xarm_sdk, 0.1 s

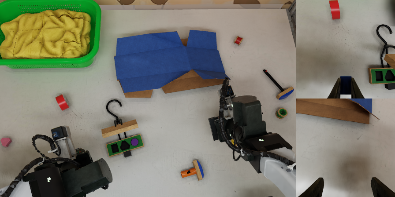R 284 -255 57, 58 6 -81, 26 -96 12, 76. L 173 175 85, 64 11 -76, 28 -96 10, 17. Camera 14 -27 834, 40 1 -92, 0 -100 -1
right.set_servo_cartesian([284.2, -254.8, 56.8, 171.6, -35.1, 19.8])
right.set_gripper_position(687)
left.set_servo_cartesian([172.6, 174.6, 85.2, 172.7, -39.7, 21.0])
left.set_gripper_position(155)

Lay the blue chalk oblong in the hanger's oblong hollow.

right.set_servo_cartesian([298.1, -275.3, 63.1, 172.3, -36.2, 23.5])
right.set_gripper_position(690)
left.set_servo_cartesian([168.9, 156.2, 86.6, 174.5, -42.2, 22.1])
left.set_gripper_position(0)
